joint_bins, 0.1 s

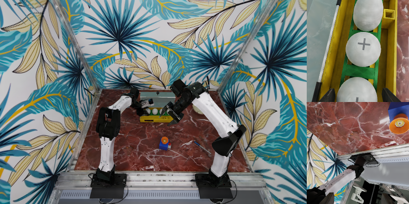R joints 36 107 122 -93 -35 75, 248 -14 285, -21 57 -80, -62 -71 -34, 58. L joints -14 125 98 -45 36 63, 447 91 74, 9 -63 -77, -99 -14 -1, 59. Camera -106 55 889, 62 -1 -78, 0 -100 1

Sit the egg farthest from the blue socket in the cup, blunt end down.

128 128 128 128 128 128 163 128 127 126 130 127 126 147
